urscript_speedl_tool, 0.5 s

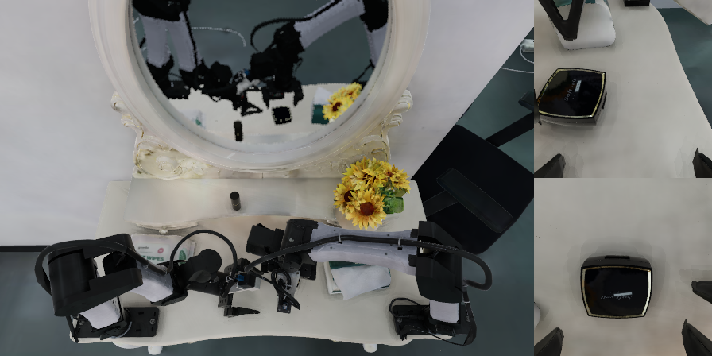R 65 858 213, -1 100 4, -99 -2 14, 87. L -14 892 159, 88 46 -11, -11 -4 -99, 92. Camera 928, 1 87 49, 100 -1 0

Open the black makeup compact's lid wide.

speedl(in_tool([0.004, -0.017, 0.043, 0.04, 0.33, 0.09]), a=5) # right
rq_move(12) # right
speedl(in_tool([-0.010, 0.007, 0.018, -0.11, 0.00, 0.05]), a=5) # left
rq_move(0) # left
